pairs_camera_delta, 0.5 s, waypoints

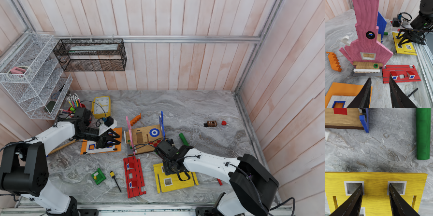R 53 277 844, -3 39 92, 98 -17 10, 50. L -213 147 840, 85 27 45, 19 64 -75, 38. Camera 877, 0 -64 -77

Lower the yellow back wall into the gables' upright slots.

R: position x=+10 y=-35 z=-74 rotation rx=+25.9 ry=+0.0 rz=-1.7 grip=-11 | L: position x=+45 y=+6 z=-102 rotation rx=-22.3 ry=+6.2 rz=+1.7 grip=-1
